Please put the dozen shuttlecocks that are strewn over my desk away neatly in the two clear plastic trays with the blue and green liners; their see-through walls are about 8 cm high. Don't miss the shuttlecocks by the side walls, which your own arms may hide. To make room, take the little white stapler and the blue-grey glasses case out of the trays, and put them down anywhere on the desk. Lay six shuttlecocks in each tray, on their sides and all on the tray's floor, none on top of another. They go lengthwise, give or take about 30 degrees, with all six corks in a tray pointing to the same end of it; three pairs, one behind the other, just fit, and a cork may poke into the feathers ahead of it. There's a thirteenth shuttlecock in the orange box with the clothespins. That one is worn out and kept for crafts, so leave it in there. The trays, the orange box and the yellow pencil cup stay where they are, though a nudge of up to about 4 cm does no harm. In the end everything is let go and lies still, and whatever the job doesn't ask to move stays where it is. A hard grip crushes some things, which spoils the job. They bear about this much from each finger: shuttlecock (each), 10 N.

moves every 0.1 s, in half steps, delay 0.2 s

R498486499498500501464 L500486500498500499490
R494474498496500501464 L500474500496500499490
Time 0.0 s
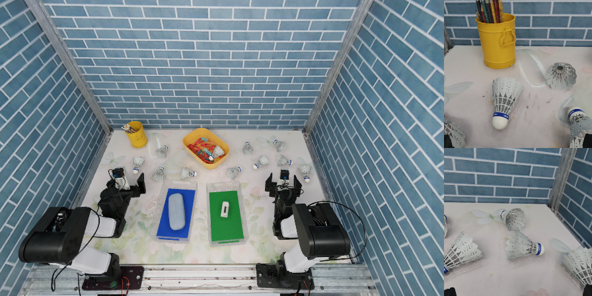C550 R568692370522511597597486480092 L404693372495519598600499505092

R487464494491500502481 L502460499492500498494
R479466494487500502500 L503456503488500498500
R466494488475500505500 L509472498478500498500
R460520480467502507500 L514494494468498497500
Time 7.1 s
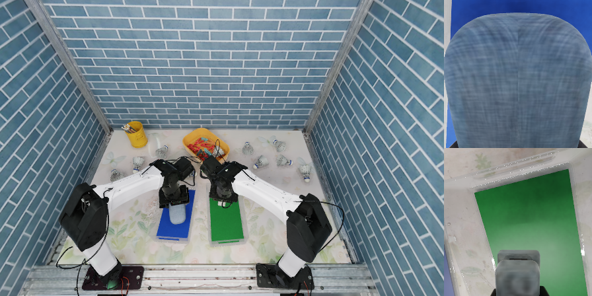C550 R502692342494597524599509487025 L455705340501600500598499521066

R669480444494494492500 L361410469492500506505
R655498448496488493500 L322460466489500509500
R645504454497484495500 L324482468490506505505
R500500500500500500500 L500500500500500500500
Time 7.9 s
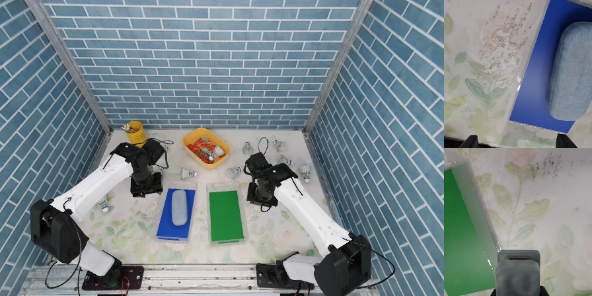C550 R536684334499598520598506479025 L435684342500600501597500523058

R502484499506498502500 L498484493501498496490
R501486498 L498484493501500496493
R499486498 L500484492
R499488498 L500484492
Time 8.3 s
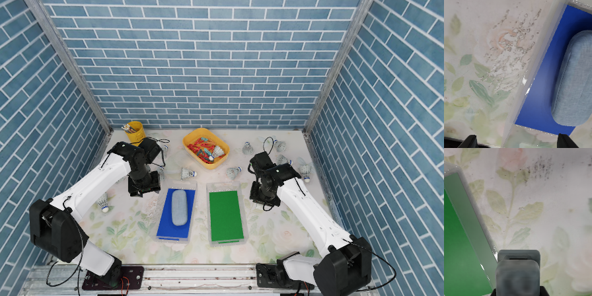C550 R538683335499598521597506475025 L432685343500600500596500527056

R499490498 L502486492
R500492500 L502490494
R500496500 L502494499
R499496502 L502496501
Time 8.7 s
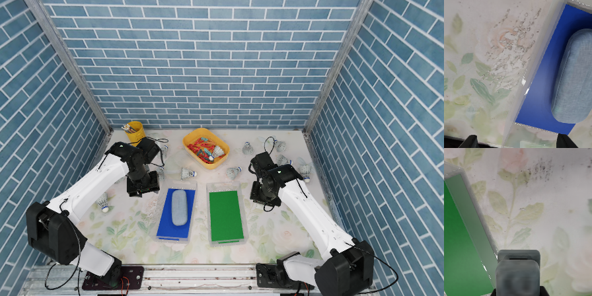C550 R538682335498597523597507476025 L432683342500600501596499527055

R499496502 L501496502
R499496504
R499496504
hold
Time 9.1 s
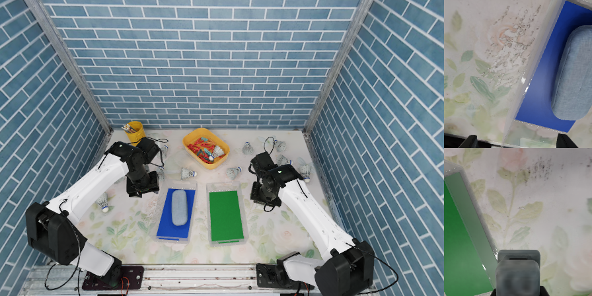C550 R539682334498597522597507477025 L432683341501600501596499527055

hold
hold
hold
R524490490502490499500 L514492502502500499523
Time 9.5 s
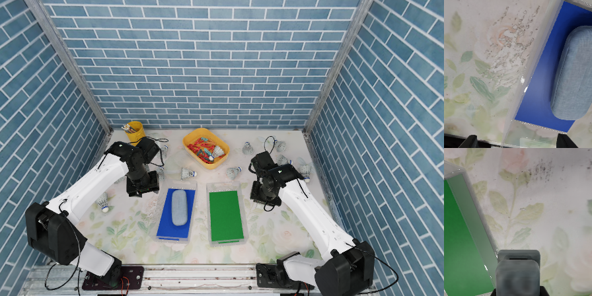C550 R538682335498597523597507477025 L432683341501600501596499526055

R546478480506480500500 L528486504505502497523
R556526479506482500500 L562488508508504494512
R552584478502484499500 L594496507511506491500
R527634485496488499500 L602528510512506489500
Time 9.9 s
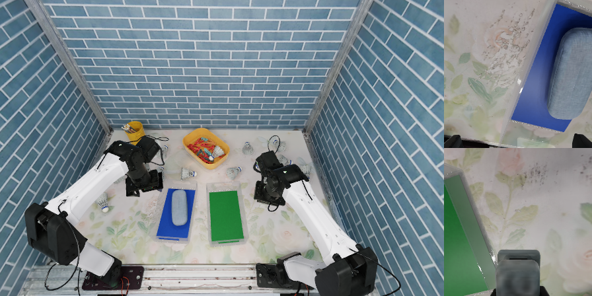C550 R543680334497597526598508480025 L434681342502600504597497525077

R505640504498490499500 L597556517512502487500
R491600522510492503500 L571568519509498490500
R488572532513496504500 L552568520506496493500
R491538531513498506500 L534546520506494495500
